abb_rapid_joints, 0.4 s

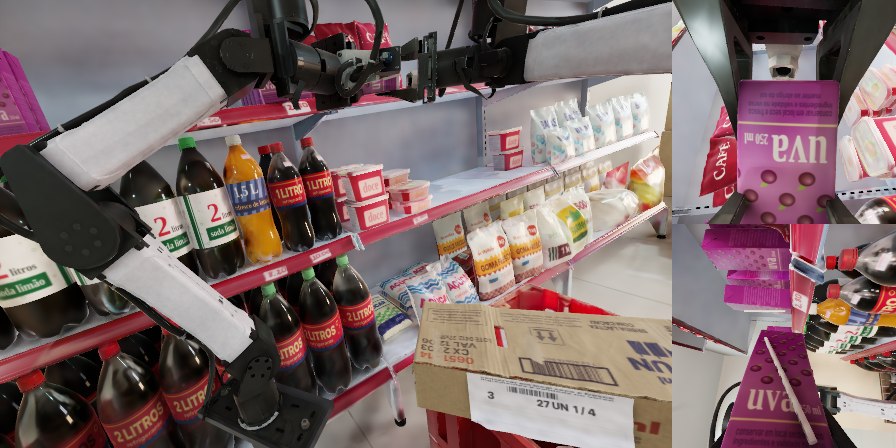R joints 37 116 127 1 -64 100, 317 125 907, -21 97 10, -1 10 -100, 46. L joints -39 64 88 -28 -31 93, 303 169 911, 99 -13 -6, -4 8 -100, 41. Camera -210 -28 813, 83 48 -28, 45 -88 -19
T_ROB_R: MoveAbsJ [36.9,116.3,127.3,1.0,-64.4,100.1], vmax, fine, tool0;
T_ROB_R: g_MoveTo 46.1;
T_ROB_L: MoveAbsJ [-39.4,63.8,87.9,-28.4,-31.0,92.6], vmax, fine, tool0;
T_ROB_L: g_MoveTo 40.9;

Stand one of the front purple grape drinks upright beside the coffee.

T_ROB_R: MoveAbsJ [36.9,116.0,126.8,1.0,-64.5,99.6], vmax, fine, tool0;
T_ROB_R: g_MoveTo 19.1;
T_ROB_L: MoveAbsJ [-39.4,63.7,87.9,-28.4,-31.0,92.7], vmax, fine, tool0;
T_ROB_L: g_MoveTo 80.7;
